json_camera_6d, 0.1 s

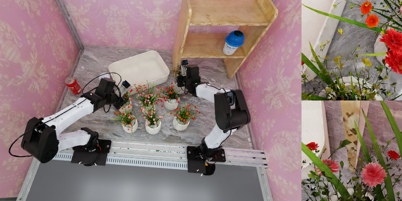R 185 -147 995, -19 -37 91, 97 -19 13, 18. L -144 -9 910, 49 -1 87, 67 64 -36, 19. Camera 902, 1 -49 -87
{"right": {"position": [0.185, -0.147, 0.995], "rotation": [-0.129, -0.908, -0.399, 0.973, -0.194, 0.127], "gripper": 0.018}, "left": {"position": [-0.144, -0.009, 0.910], "rotation": [0.559, -0.764, -0.321, 0.672, 0.645, -0.365], "gripper": 0.019}}

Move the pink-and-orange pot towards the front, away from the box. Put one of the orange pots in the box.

{"right": {"position": [0.185, -0.174, 0.923], "rotation": [-0.132, -0.900, -0.416, 0.971, -0.203, 0.130], "gripper": 0.000}, "left": {"position": [-0.140, -0.052, 0.841], "rotation": [0.545, -0.760, -0.355, 0.671, 0.649, -0.359], "gripper": 0.000}}
